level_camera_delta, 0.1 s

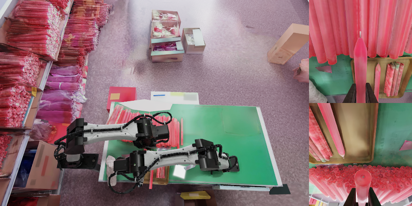R -42 863 143, 4 94 35, -99 0 13, 17. L -35 856 201, -2 100 0, 99 2 -13, 13. Camera 967, 1 89 46, 100 -1 0

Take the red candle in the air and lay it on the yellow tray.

R500501500500500499488 L500500500500500500497
